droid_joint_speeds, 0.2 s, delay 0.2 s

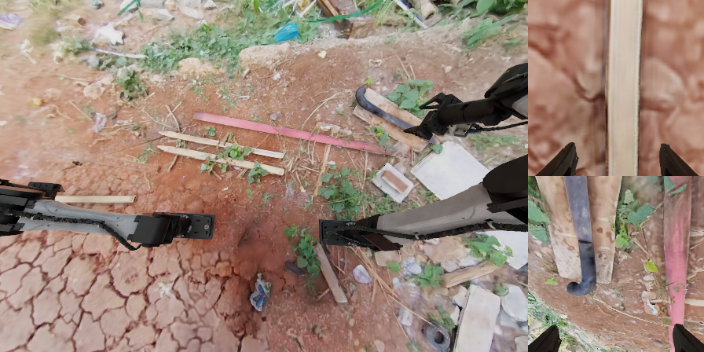R joints -35 113 89 -46 -19 81, 400 -508 221, 45 9 -89, -83 40 -38, 85. L joints 81 153 123 -40 -7 -10, 74 870 64, -7 35 -94, 100 4 -6, 62. Camera 65 11 683, 23 1 -97, 4 -100 0

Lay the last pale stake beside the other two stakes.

[0.00, 0.00, 0.00, 0.00, 0.00, 0.00, 0.08, 0.01, 0.20, 0.19, 0.02, 0.02, 0.02, 0.33]
